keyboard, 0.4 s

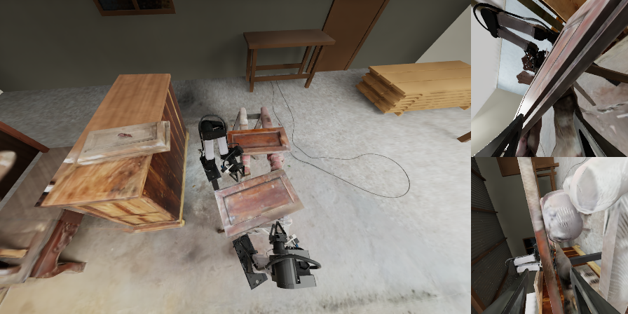R 227 889 131, 3 11 99, -16 98 -10, 57. L 28 871 418, 38 15 -91, -52 85 -8, 71. Camera 1667, 0 83 56, 100 0 0

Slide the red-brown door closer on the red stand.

R> d1 r1 l1 L> d1 f1 i1
